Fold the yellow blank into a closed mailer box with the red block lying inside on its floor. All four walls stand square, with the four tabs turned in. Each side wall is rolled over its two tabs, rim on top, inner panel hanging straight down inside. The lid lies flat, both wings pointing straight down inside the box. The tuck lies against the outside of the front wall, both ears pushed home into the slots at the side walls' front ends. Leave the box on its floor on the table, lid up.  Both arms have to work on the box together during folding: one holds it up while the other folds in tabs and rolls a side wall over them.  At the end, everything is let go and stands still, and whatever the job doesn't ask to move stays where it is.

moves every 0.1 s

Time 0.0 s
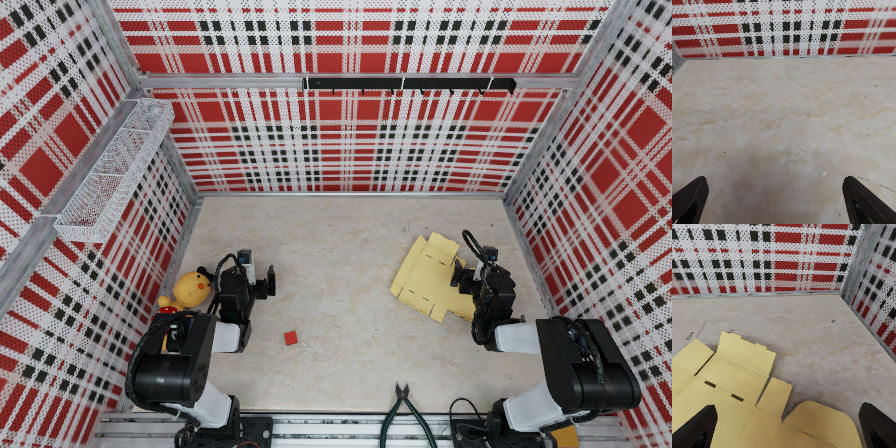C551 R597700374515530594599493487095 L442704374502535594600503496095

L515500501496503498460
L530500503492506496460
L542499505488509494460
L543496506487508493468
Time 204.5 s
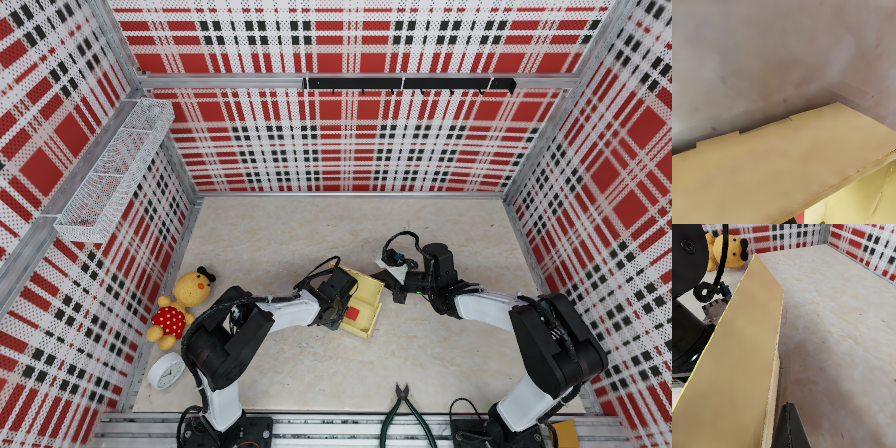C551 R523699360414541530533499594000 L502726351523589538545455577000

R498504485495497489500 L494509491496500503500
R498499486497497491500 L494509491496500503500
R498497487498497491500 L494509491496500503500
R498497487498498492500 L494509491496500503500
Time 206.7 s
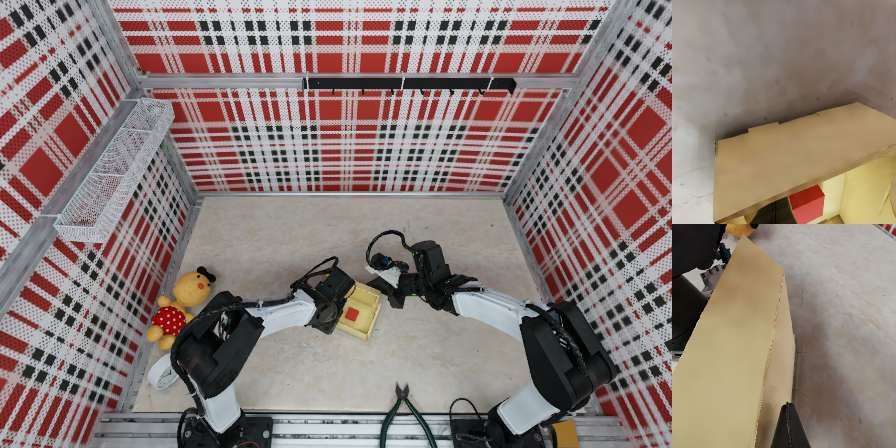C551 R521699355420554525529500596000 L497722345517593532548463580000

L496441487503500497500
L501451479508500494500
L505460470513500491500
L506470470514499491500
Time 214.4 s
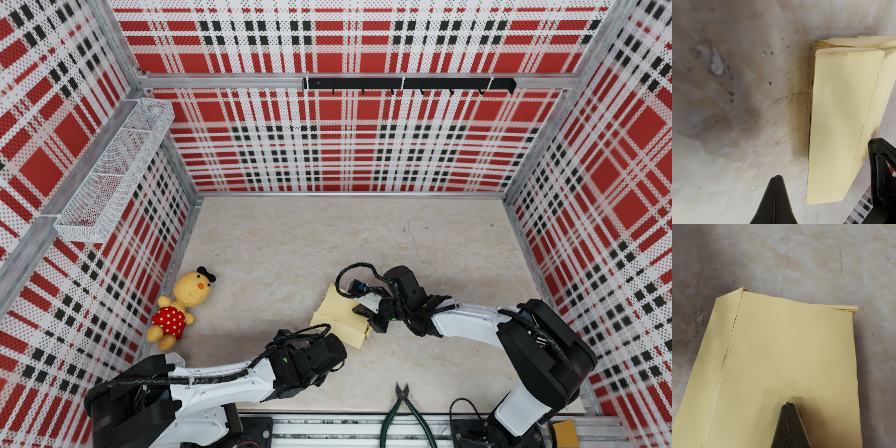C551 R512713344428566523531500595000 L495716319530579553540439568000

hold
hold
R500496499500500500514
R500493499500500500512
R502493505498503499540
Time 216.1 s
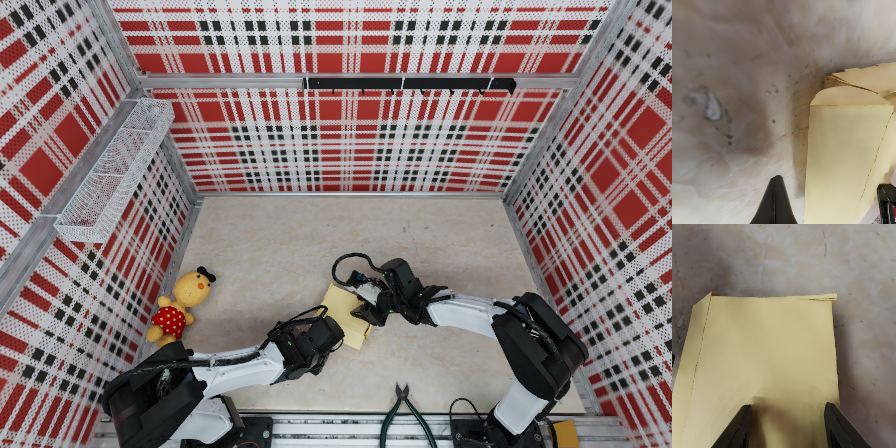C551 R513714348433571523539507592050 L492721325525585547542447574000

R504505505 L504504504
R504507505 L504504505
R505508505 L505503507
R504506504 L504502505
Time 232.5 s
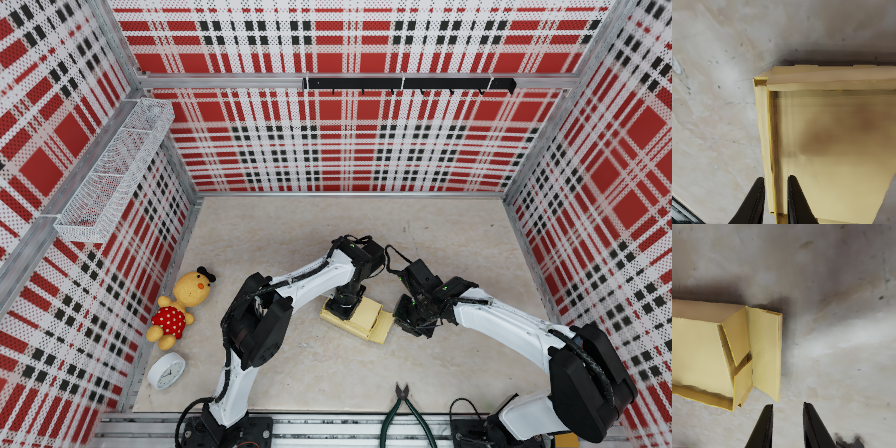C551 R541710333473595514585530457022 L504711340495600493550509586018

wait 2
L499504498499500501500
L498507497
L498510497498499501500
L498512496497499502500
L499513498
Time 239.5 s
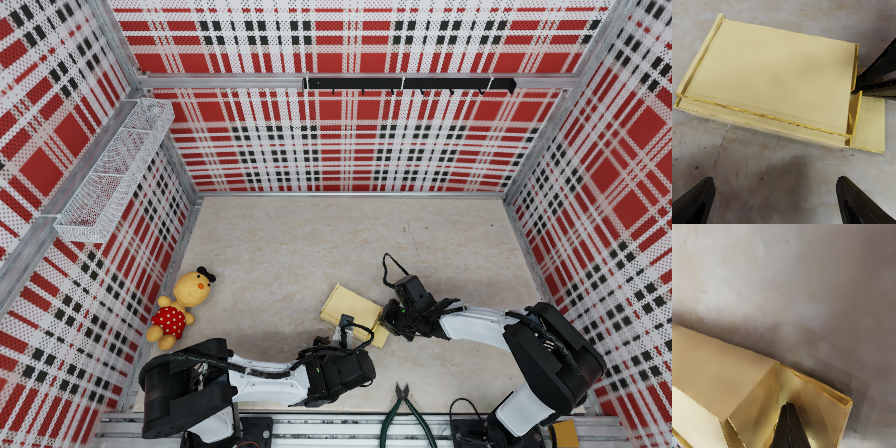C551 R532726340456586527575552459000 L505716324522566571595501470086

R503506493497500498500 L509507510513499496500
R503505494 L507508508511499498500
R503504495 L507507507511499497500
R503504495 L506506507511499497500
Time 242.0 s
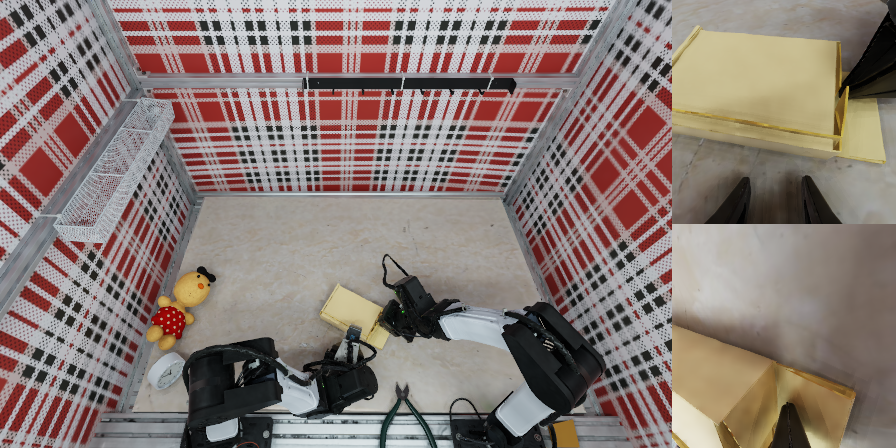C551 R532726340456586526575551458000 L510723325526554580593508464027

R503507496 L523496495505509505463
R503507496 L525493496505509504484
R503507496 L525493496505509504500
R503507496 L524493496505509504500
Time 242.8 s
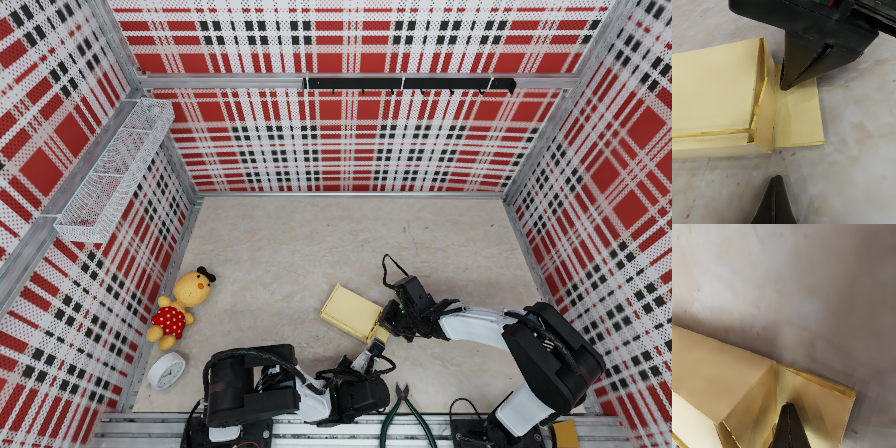C551 R532726340456586526575551458000 L519724320533553578583523449000

R503507496 L514494507502502499500
R503507496 L512495509
R503507496 L513496509501501497500
R503507496 L512496511501500497500
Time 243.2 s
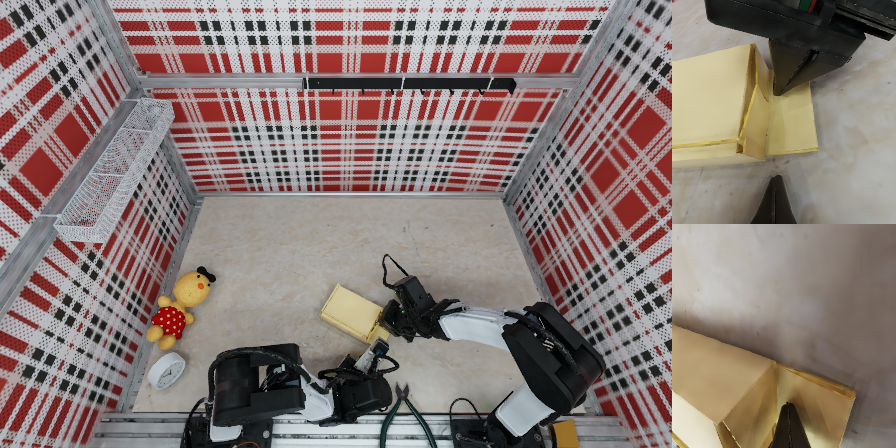C551 R532726340456586526575551458000 L521724321534552579582525448000

R503507496 L512497511500500497500
R503507496 L512495508500500496500
R503507496 L511495505499501496500
R503507496 L510495503499501496500
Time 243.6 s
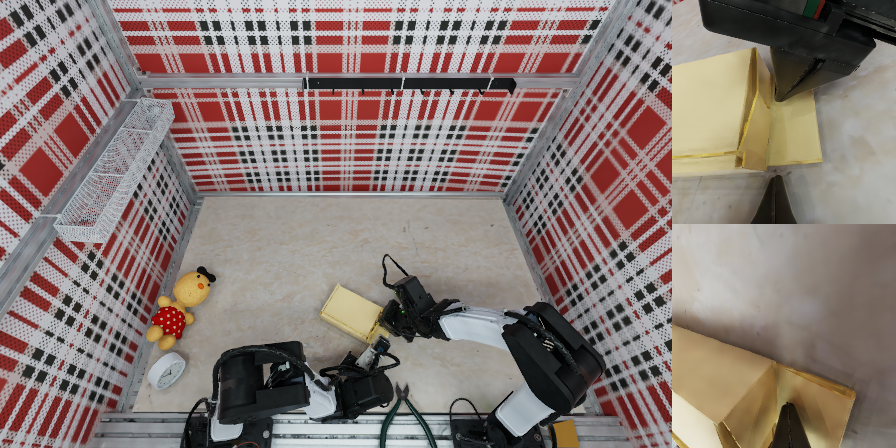C551 R532726340456586526575551458000 L522724323533551579582526449000

R503507496 L509495503499501496500
R503507496 L509495503499501496500
R503507496 L509496503499501496500
R503507496 L508496502499501497500
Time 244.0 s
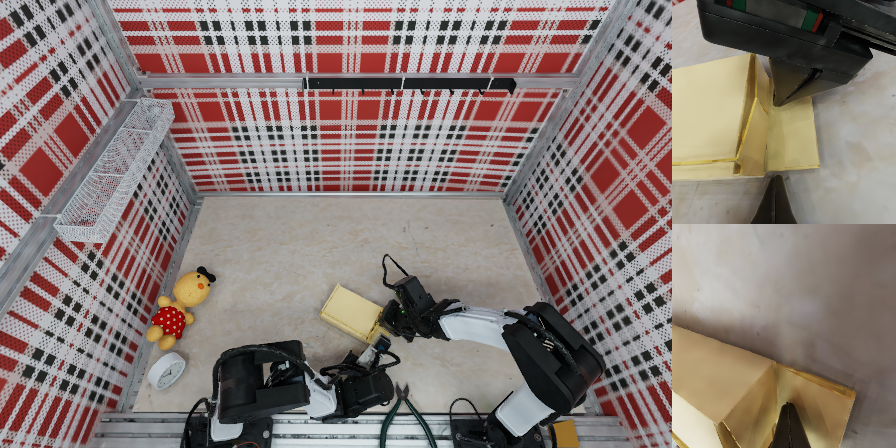C551 R532726340456586526575551458000 L523724323534551579583524449000

R504507496 L506498501
R503507496 L503499500
R503507496
R504507496
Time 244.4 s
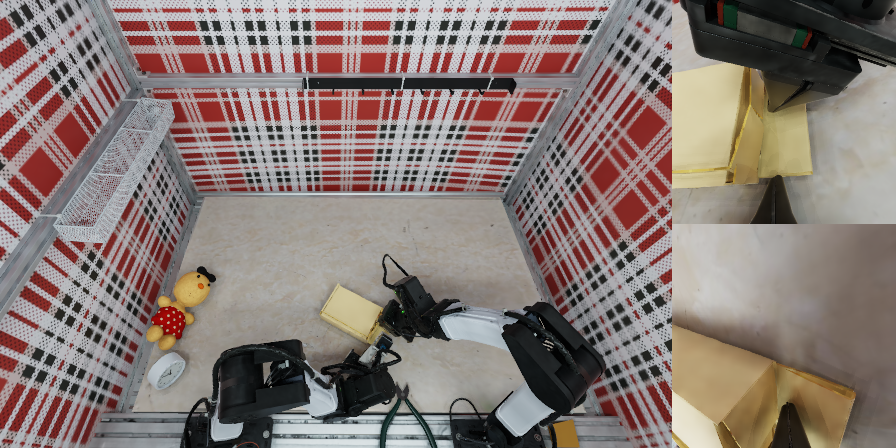C551 R532726340456586526575551458000 L524723323536551578582522448000

R503507496
R503507496 L500500502
R503507496 L500499505
R503507496 L501499507
R503507496 L502499507
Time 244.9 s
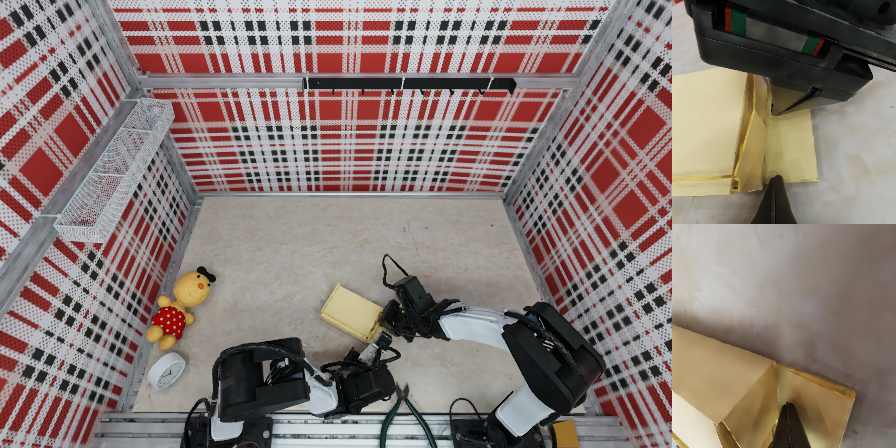C551 R532726340456586526575551458000 L524723325535551579583522448000

R503507496 L500499506
R503507496 L496500505
R503507496 L495500503
R503507496 L494501502
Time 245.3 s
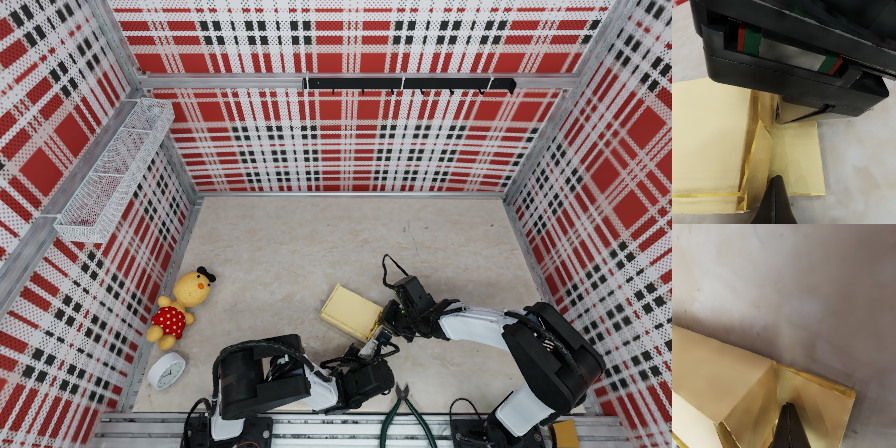C551 R532726340456586526575551458000 L524723327535551579583522449000

R503507496 L492501501
R503507496 L491501501
R503507496 L490500501
R503507496 L492499500
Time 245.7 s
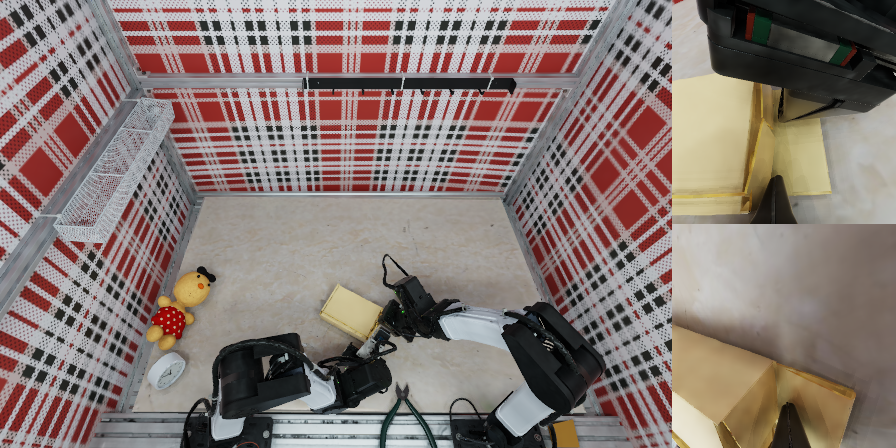C551 R532726340456586526575551458000 L523723327536551578582522447000

R503507496 L492499500
R503507496 L492498501
R503507496 L492498501
R503507496 L492498501
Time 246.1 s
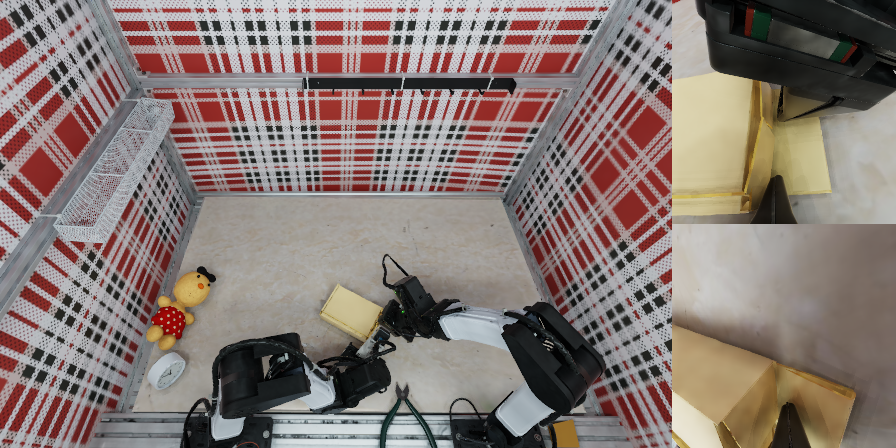C551 R532726340456586526575551458000 L523723327537551578582522447000

R503507496 L492498501
R503507496 L493498501
R504507496 L494498501
R505507496 L496498501
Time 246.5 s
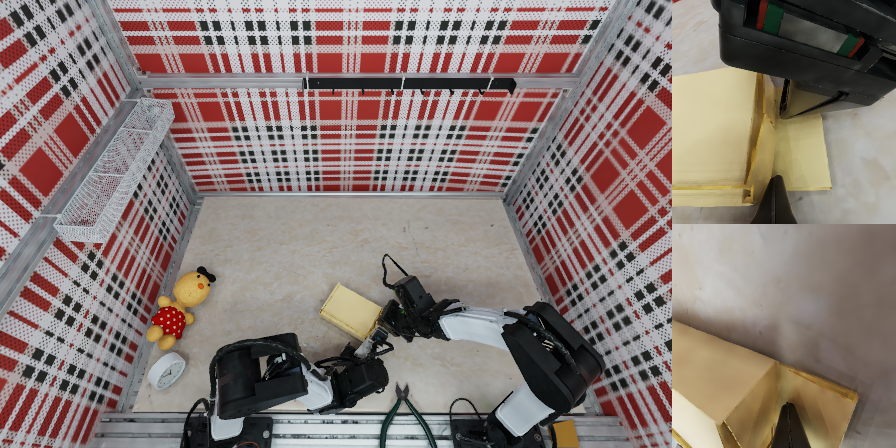C551 R531726340455585526575552459000 L522723327537551577582521447000

R505508496 L497499501
R505507496 L498499502
R505508496 L498500502
R505507496 L498500502
R505507496 L498499501
R505507496 L499499501
R505507496
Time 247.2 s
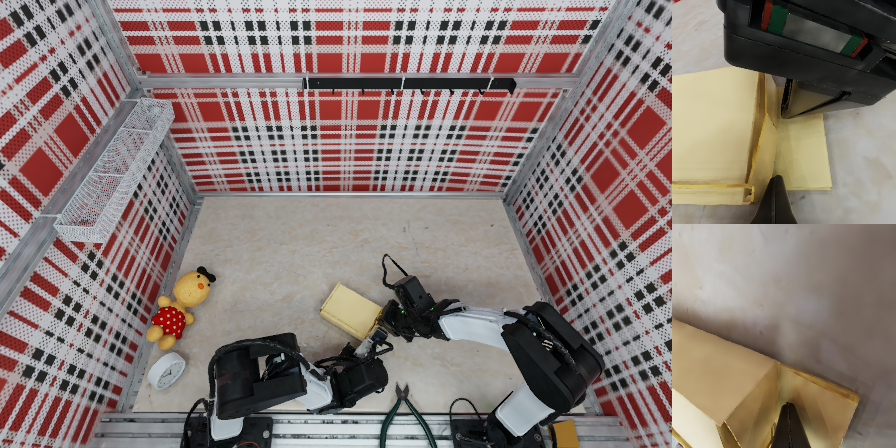C551 R531726340455585526575552459000 L522723327536552578582522447000

R505507496
R505507496
R506508496
R506507496
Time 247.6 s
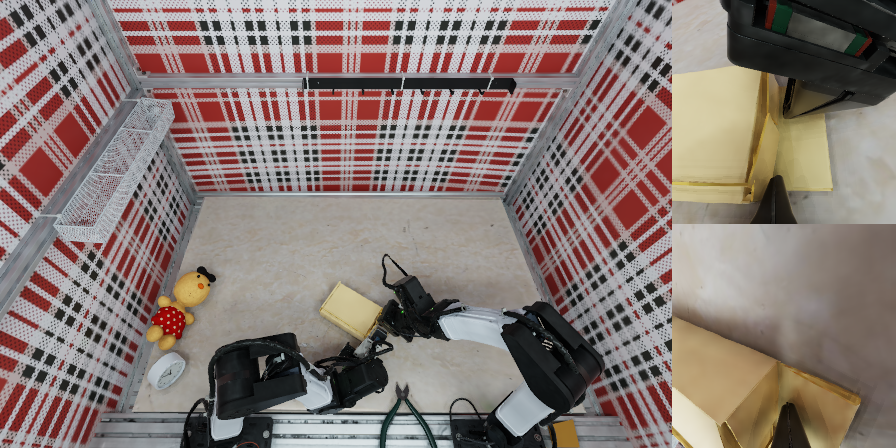C551 R531726340455585526575552459000 L521723327536551578582523448000

R506507496
R506507496
R506507496
R507509495
R509511494
R510513493
R511514492
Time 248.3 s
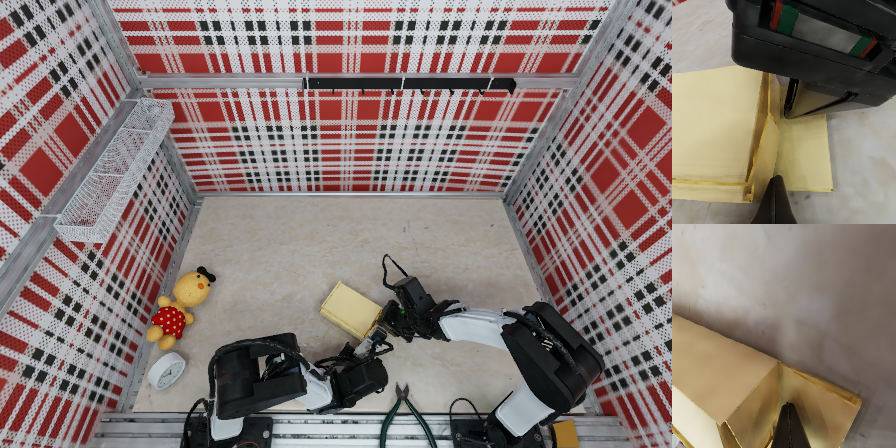C551 R531726340454585527574553460000 L521723328535551578582523448000

R512516491498501497500
R513518490497501497500
R513518490497501496500 L501499501
R513517490496501495500 L499499501
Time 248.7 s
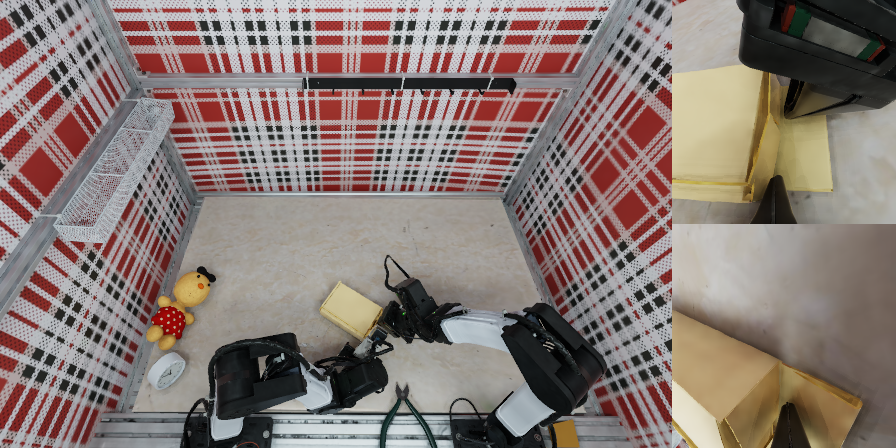C551 R531726340452583529573556461000 L521723328535551578582523448000

R514518490496501495500 L499499502
R514518490495501494500 L498499502
R514518490495501494500 L498499502
R514518490495501494500
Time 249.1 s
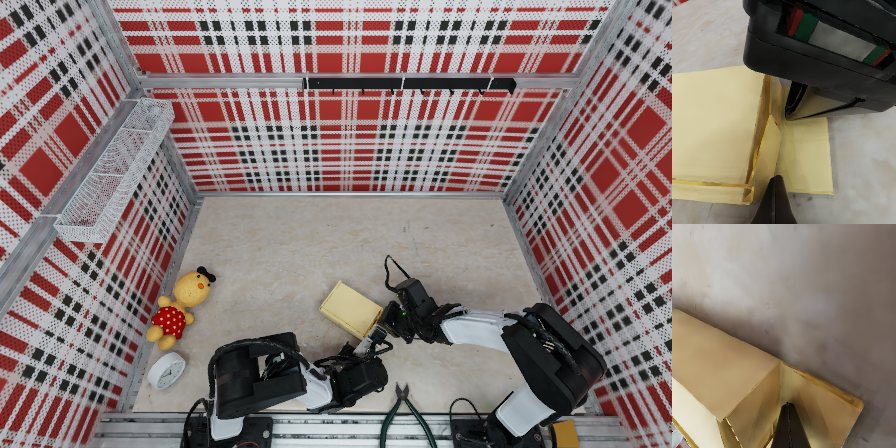C551 R530726340451582529573556461000 L521723328535551579583523449000

R514518490495501494500 L497499499
R514518490495501494500 L496500497
R514518490495501494500 L495500496
R514518490495501494500 L495501495
R515518489495501493500 L494502494
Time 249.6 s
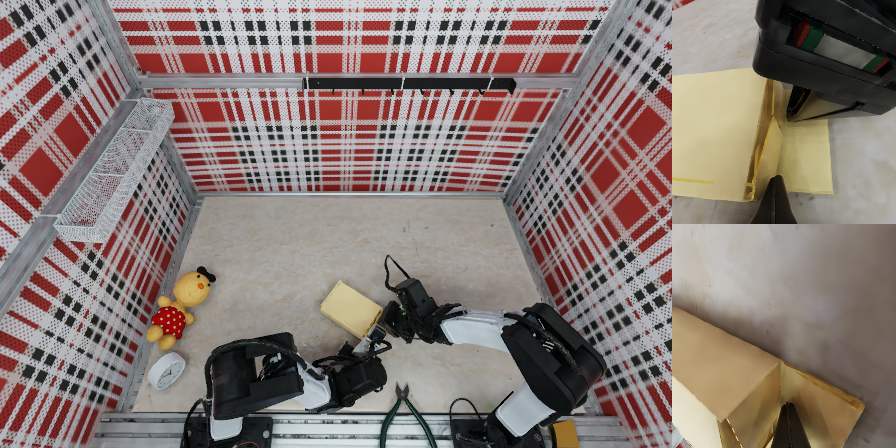C551 R530726340451582529573557461000 L520722328535551579583523449000

R515518489495501493500 L494503493
R515518489495501493500 L494503493
R515518489495501493500 L496503495
R515518489495501493500 L497503495
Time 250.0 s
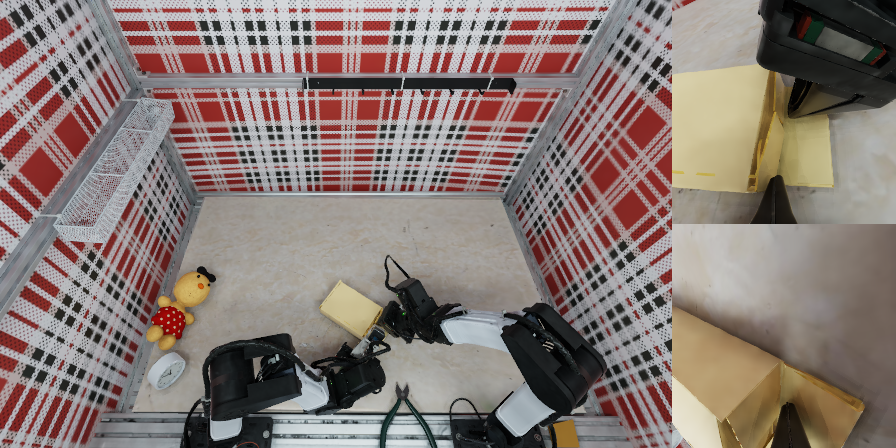C551 R530726340451582529573557461000 L520722327535551579583523448000

R515518489495501493500 L497503496
R515518489495501493500 L497503496
R515518490495501493500 L497503496
R515518489495501493500 L499502497
R515518489495501493500
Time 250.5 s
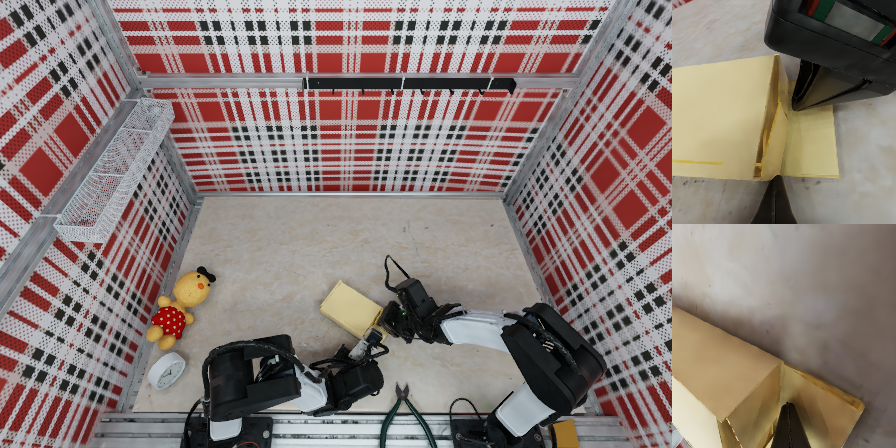C551 R530726340451582529573557461000 L518723327534551579583524449000

R515518489495501493500 L503500499
R515518489495501493500 L503500499
R515518489495501493500 L503500499
R515518489495501493500 L503500499
R515518489495501493500 L503500499
R515518489495501493500 L503500499
R515518489495501493500 L503499499
R515518489495501493500 L503500499
R515518489495501493500 L502500499
R515518490495501493500 L502500500
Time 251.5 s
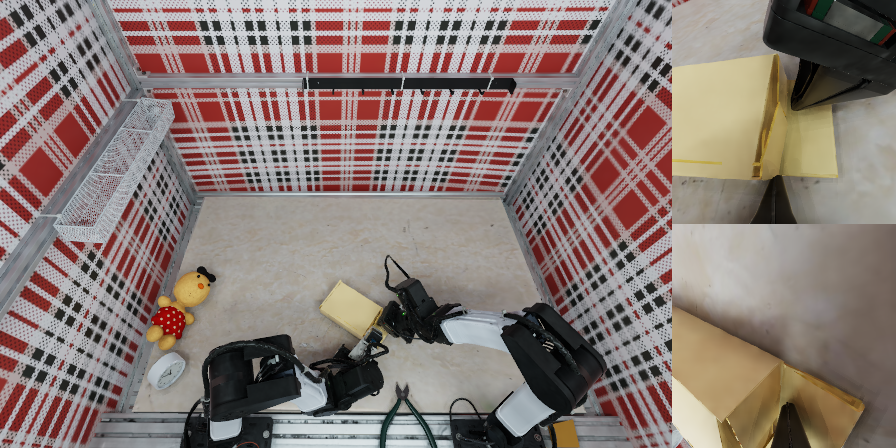C551 R530726340451582529573557461000 L518723326535551579583523449000

R515518489495501493500
R515518489495501493500
R515518489495501493500
R515518490495501493500
R515518489495501493500
R516520488495501493500 L502500498500503500500
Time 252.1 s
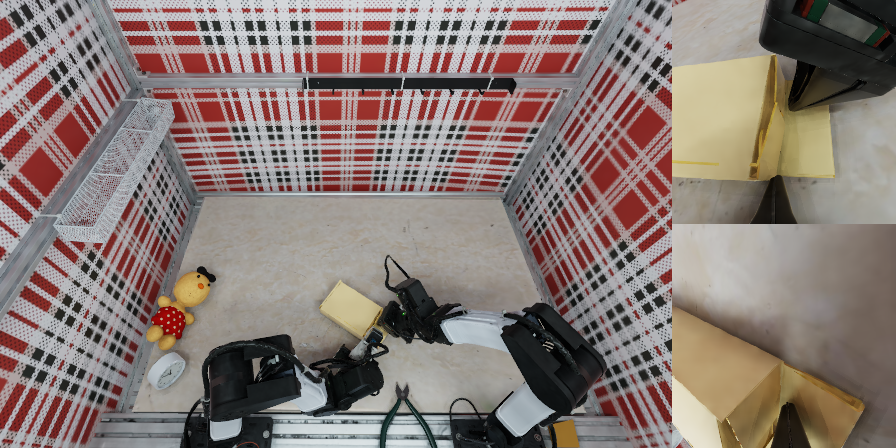C551 R530726340451582529573557461000 L519723326536551578582522448000

R518522487495501493500 L504500497500505500500
R520524486495501493500 L505501495500507500500
R521526485494501493500 L504502494500508501500
R523528484494501492500 L502503498500507502500
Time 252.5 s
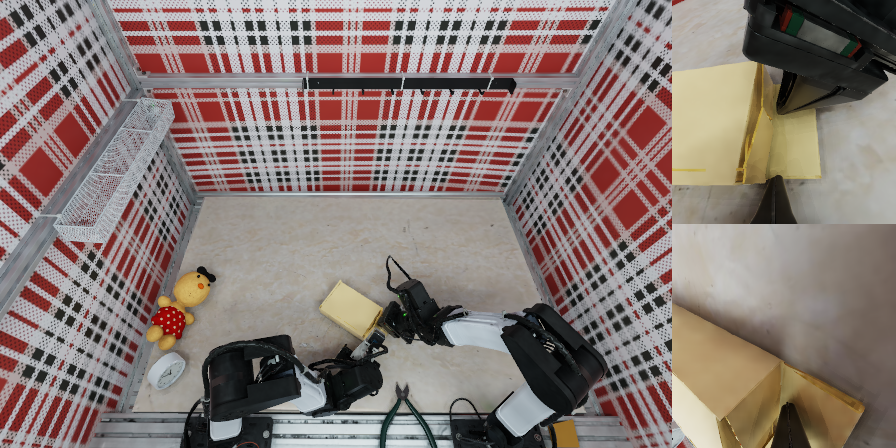C551 R530726340449581530571559462000 L521722325541551576580521443000

R524530483493501492500 L502503502500505502500
R526532482493501491500 L502502505501503502500
R527533481493501490500 L501503508
R526533481493501489500 L501504506
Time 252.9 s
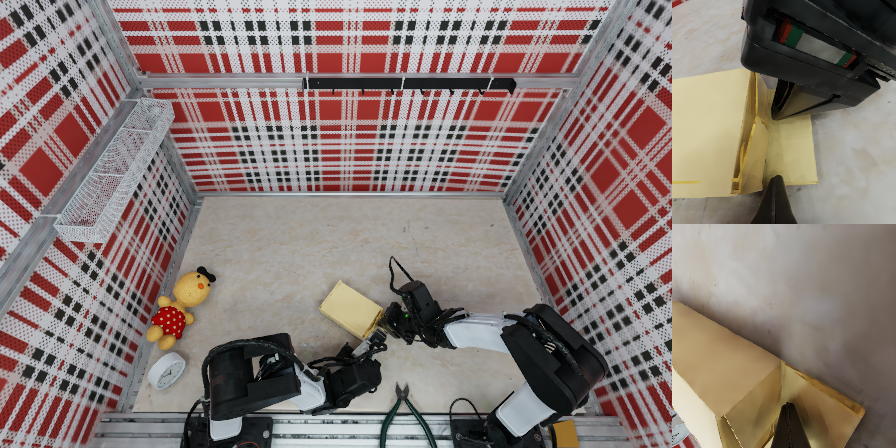C551 R530726340446578531569562463000 L522722326543550575578521441000

R526532482492501488500 L500505504
R526532482492502487500 L500505502
R526532482491502487500 L500506502
R527533481491502486500 L500506502
